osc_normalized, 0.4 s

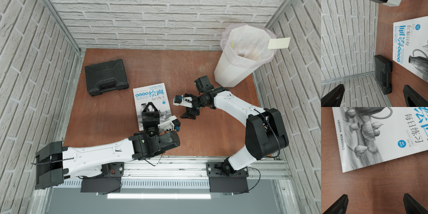R 295 -93 67, 1 57 -82, 100 -5 -3, 78. L 227 68 208, 94 7 -34, -33 -3 -94, 88. Camera -12 37 844, 38 -1 -92, 0 -100 2

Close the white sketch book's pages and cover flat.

done
